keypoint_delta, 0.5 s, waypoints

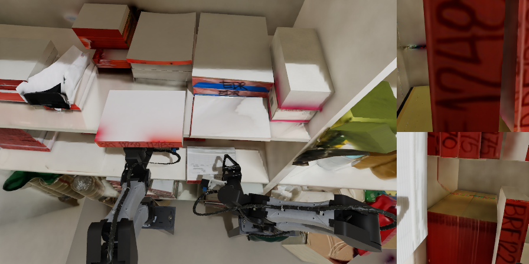R 119 770 285, -14 27 95, -7 -96 26, 82. L -154 705 420, 23 13 96, -3 99 -13, 33. Camera 887, 1 87 48, 100 -1 0

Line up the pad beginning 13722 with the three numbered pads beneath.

R509497496501502502502493502 L500493500504452506503518495
